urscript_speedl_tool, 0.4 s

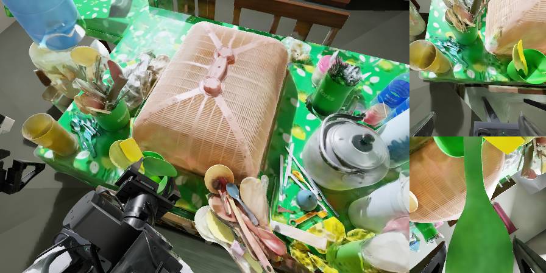R -111 476 156, 5 51 86, -77 -53 36, 76. L -406 454 174, 20 83 52, 94 -1 -34, 92. Camera 768, 0 89 46, 100 0 0

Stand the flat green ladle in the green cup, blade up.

speedl(in_tool([0.092, -0.016, 0.058, 0.06, 0.01, -0.16]), a=5) # right
rq_move(54) # right
speedl(in_tool([0.000, 0.000, 0.000, 0.00, 0.00, 0.00]), a=5) # left
rq_move(0) # left
